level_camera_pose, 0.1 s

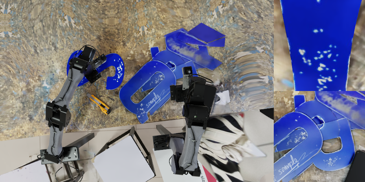R 198 1099 92, -4 88 48, 99 -1 10, 92. L -260 1391 195, 4 100 3, 62 0 -79, 92. Camera 1422, -1 100 6, 100 1 0
R550775273496588548599499510092 L435848299504600503562500421092

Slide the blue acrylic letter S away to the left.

L436852299505600504563500422092
